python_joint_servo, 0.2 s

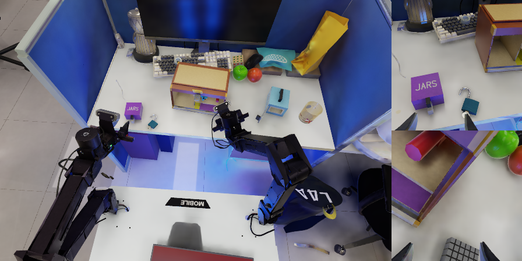R joints 29 100 46 22 24 -16, 432 -161 73, 86 -1 -52, 26 -86 45, 53. L joints -2 37 26 -9 10 4, 288 274 200, 92 -20 -34, -21 -98 1, 41. Camera -118 -21 908, 48 1 -88, 6 -100 2
right.servo_j([0.499, 1.749, 0.802, 0.383, 0.418, -0.284])
right.gripper.move(0.053)
left.servo_j([-0.031, 0.647, 0.454, -0.152, 0.181, 0.078])
left.gripper.move(0.041)

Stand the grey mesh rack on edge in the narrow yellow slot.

right.servo_j([0.408, 1.701, 0.857, 0.088, 0.308, 0.066])
right.gripper.move(0.056)
left.gripper.move(0.042)
